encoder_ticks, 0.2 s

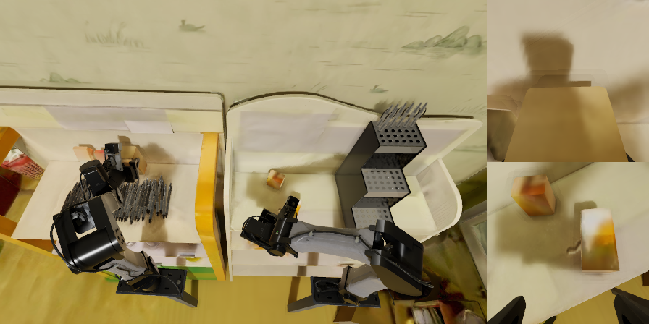R joints 69 90 52 -45 44 92, 201 -94 86, 67 -16 -73, -38 -91 -14, 85. L joints 33 88 34 28 31 11, 381 455 126, 92 -2 -39, 0 -100 4, 60. Camera -106 34 910, 54 0 -84, 5 -100 2
2835,3071,2641,1541,2547,3098,85,2419,3048,2437,2369,2401,2177,60

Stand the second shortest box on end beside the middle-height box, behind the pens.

2827,3082,2625,1475,2571,3102,84,2421,3049,2434,2380,2395,2194,21
